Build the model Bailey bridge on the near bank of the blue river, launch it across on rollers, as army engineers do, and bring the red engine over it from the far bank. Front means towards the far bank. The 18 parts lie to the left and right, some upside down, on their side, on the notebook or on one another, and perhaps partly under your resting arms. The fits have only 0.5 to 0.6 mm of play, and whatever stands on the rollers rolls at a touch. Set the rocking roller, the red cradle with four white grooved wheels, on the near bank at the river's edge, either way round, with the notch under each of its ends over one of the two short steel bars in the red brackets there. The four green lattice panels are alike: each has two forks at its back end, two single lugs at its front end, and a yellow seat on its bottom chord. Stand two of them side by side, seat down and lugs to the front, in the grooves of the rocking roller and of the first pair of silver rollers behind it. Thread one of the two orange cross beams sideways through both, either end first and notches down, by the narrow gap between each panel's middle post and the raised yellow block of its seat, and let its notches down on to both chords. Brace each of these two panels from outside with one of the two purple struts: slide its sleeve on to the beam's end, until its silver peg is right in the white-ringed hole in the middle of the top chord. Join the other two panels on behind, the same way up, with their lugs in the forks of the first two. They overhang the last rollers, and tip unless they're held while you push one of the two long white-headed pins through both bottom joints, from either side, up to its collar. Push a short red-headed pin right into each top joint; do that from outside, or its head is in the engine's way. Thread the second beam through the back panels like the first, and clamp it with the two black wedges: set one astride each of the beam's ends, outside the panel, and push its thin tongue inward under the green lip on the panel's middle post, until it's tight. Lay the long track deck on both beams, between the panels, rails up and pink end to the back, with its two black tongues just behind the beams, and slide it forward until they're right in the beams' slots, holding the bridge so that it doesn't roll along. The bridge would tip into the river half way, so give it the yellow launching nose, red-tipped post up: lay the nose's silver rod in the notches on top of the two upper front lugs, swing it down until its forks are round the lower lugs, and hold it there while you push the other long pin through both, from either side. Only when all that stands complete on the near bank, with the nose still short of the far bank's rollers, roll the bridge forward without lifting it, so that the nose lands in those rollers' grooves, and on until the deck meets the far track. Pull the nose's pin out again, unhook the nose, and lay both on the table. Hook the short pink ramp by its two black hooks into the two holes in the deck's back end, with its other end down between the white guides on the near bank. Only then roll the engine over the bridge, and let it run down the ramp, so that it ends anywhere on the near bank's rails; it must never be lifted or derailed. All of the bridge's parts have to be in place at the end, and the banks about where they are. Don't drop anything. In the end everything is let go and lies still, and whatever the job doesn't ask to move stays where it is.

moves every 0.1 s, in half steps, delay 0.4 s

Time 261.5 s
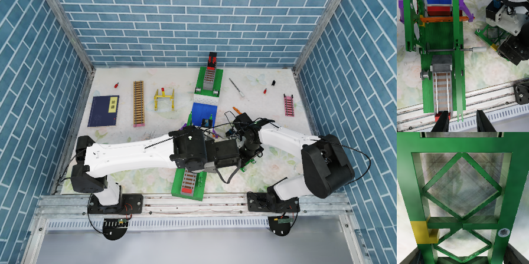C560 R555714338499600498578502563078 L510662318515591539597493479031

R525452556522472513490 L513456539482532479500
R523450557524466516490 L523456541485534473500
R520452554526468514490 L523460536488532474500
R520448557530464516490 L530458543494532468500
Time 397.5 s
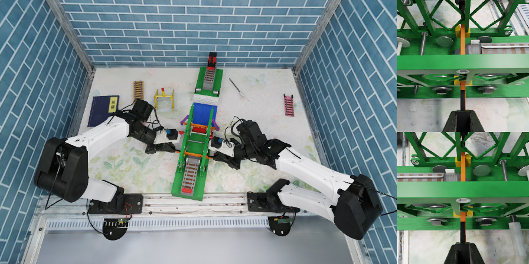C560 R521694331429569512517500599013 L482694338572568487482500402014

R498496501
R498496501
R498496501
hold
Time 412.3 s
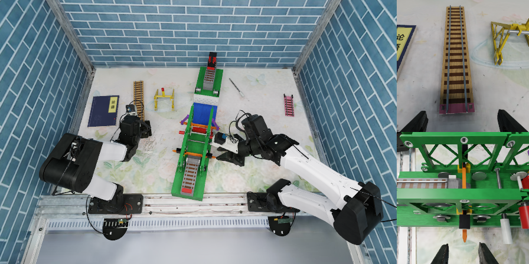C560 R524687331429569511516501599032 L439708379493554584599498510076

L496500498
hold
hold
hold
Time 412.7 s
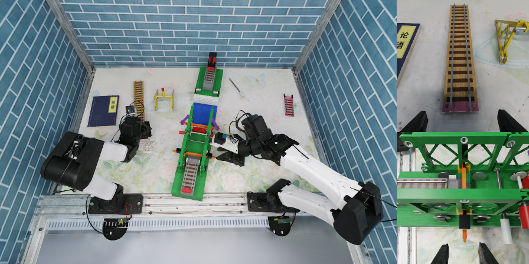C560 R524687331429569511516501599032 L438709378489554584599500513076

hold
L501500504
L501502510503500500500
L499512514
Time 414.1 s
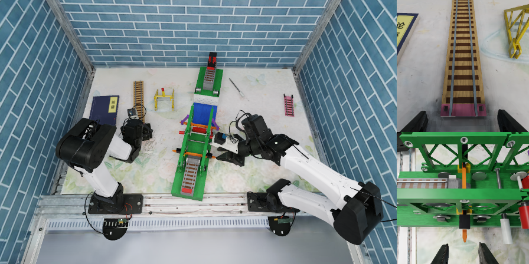C560 R524687331429569511516501599032 L437717380487554583599501515076

L502504517
L503502519500504500500
L503500516
L503500513
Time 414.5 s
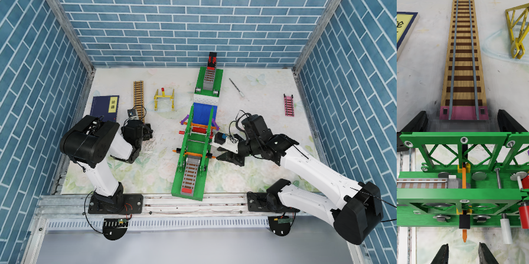C560 R524687331429569511516501599032 L436719381487553584599501515076

L501504507
L500506506
L501502507
L501502507
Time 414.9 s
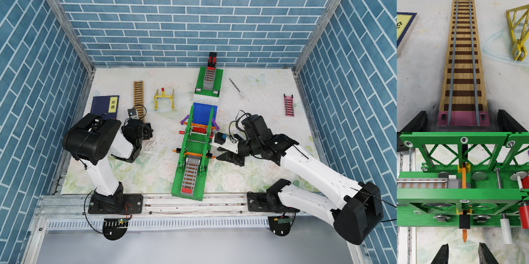C560 R524687331429569511516501599032 L436719382487553584599500515076

L504502507
L504502507
L502500506
L501498504
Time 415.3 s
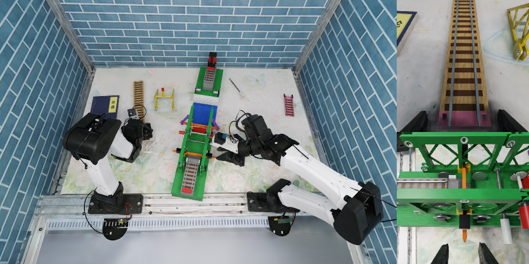C560 R524687331429569511516501599032 L436719382487553584599501515076

hold
hold
hold
hold
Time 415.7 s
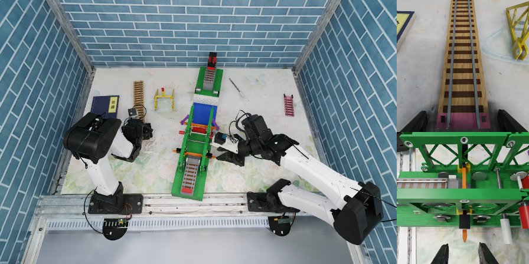C560 R524687331429569511516501599032 L436720383488553584599501514076

hold
R503508503502502499500 L500500500500498500460
R507514505 L500500500500498500460
R508516506504502499500 L500500500500498500460
R505514506 L500500500500498500460
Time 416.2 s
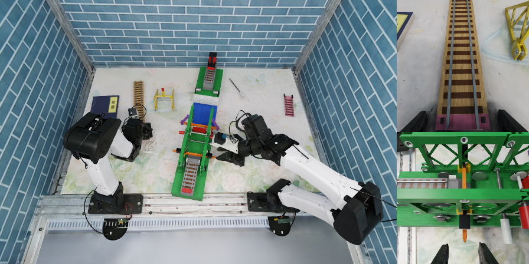C560 R524687331429569511516501599032 L436720383488554584599501513076

R500510503506500500500 L498500501500498500460
R497508503 L497500500500498500460
R496506501506498500500
R495502504
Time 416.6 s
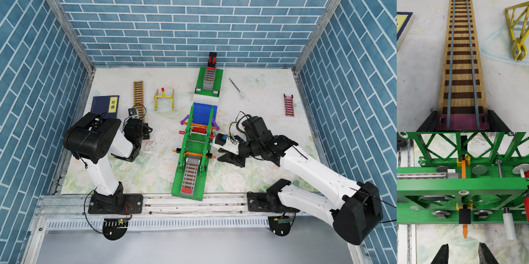C560 R525690330430570511517502598032 L436720383488553584599501513052

R497500505
R497496505
R497498505
R498498504
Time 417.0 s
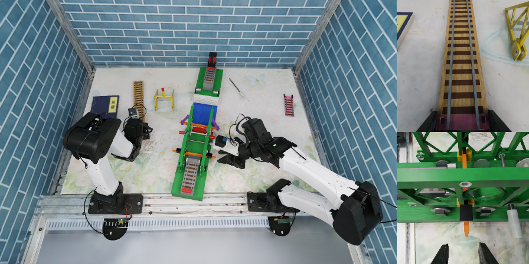C560 R525692330430571511518503598032 L436720383488554584599501513052

R498498504
R498498504
hold
hold
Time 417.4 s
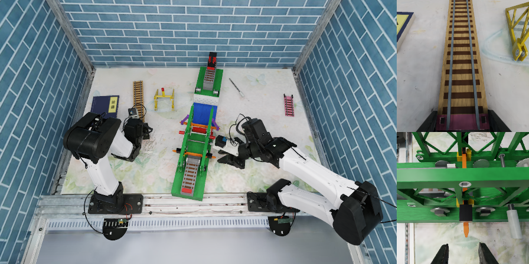C560 R525692330430570511518502598032 L436720383488554584599501514053

hold
hold
R488504505501500502500 L502498496498500501490
R478510511504502502500 L502498490494500502490
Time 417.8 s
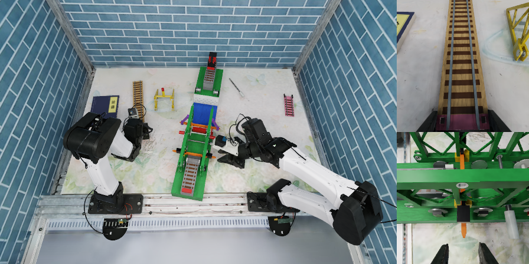C560 R525692331430570512518501598032 L436720383488553584599501514053

R474518510 L502484485494500502490
R477522510498504501500 L501472480493500501490
R482520507496504501500 L504460478494502500490
R485516508496504501500 L504456478494502500490
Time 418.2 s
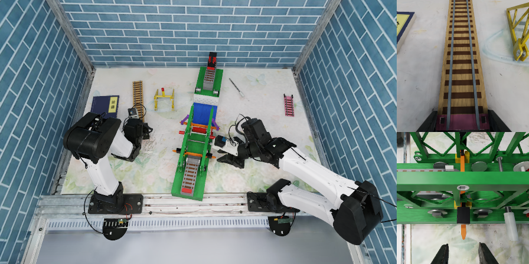C560 R524692331430570513517499599032 L436720383487554584599501514053

R490510504496504501500 L506454476492504499490
R494506502496504501500 L507454478486504499490
R497502503496504501500 L510440481485504498490
R498504501494504500500 L514428483486504496490
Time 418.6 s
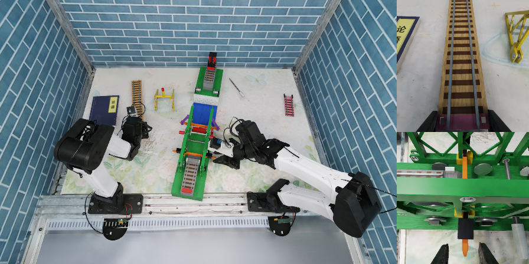C560 R521696331430570512515498599032 L436714381487555583599501515053

R500504500494504500500 L520426474485504495490
R500504500494504500500 L524430463482506495490
L518460466482504497490
L520460459482504497490
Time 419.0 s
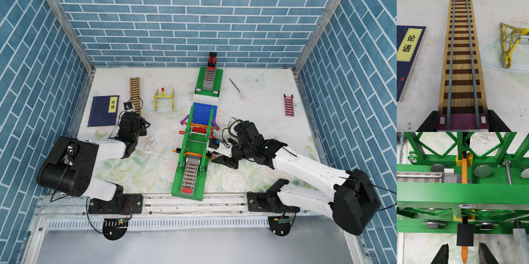C560 R520696332429570512515498599032 L436704380487556582599501515053

L524458455479504497490
L524452461485504498490
R500500500500500500467 L525438459489502496490
R500500500500500500467 L527442449489500499490
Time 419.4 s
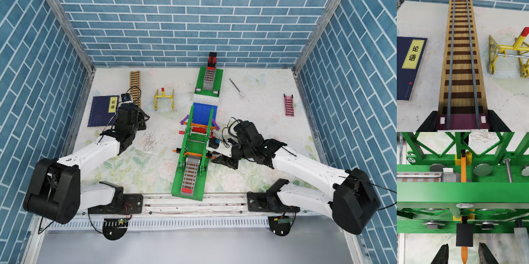C560 R520696332430570512517500599032 L439692377490559580599499514053

R500500500500500500488 L526448448487500501490
L529444445487498501490
L528446441489496502490
L528448438489496502490
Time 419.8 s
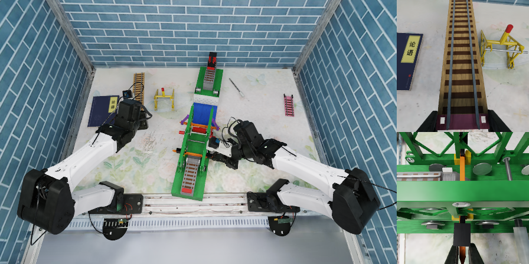C560 R520697332430570512517500598009 L444684372493565576599498511053

L529450432493496504490
L526454429494494505490
L527456431494494505490
L526458432495494507490
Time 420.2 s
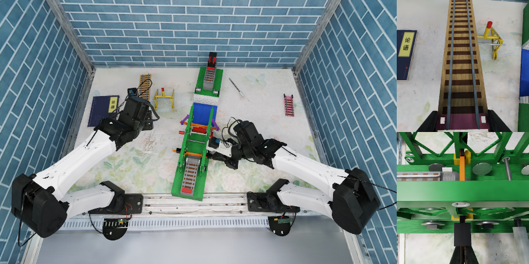C560 R520697332430570512517500598005 L452675365496569573600497508053

L524464434497492508490
L523472435498494510490
L524476436502494511490
L524478436505494512490
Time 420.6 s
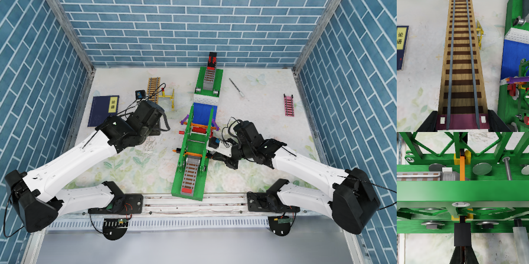C560 R520697332430570512517500598005 L461667356499570571600497504053

L527478439506494510490
L525480441509494511490
L525482444514496509490
L526482445515498508490
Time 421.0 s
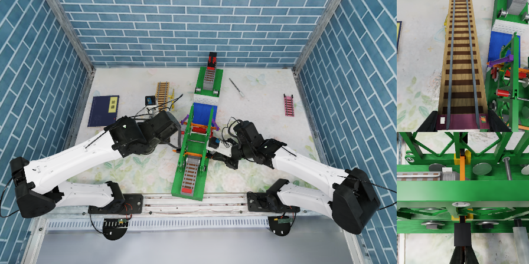C560 R520697332430570512517500598005 L471663345501572570600498501053

L529488445517500507490
L532490448519500507490
L533494450521502506490
L515492471518500505490
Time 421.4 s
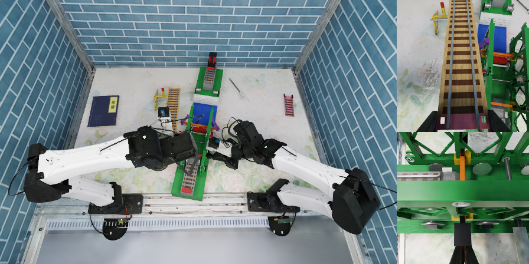C560 R520697332430570512517500598005 L481662334503570571600500497053

L514498474520502501490
L519502470521506500490
L528508465523510502490
L526524466522514504490
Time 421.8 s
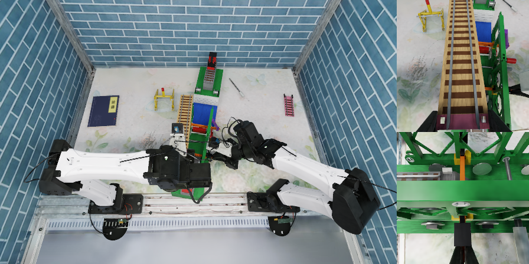C560 R520697332430570512517500598005 L491663323506567574600499492053

L516530478522512504490
L503522492521508506490
L499520498518506505490
L495520504518506505490
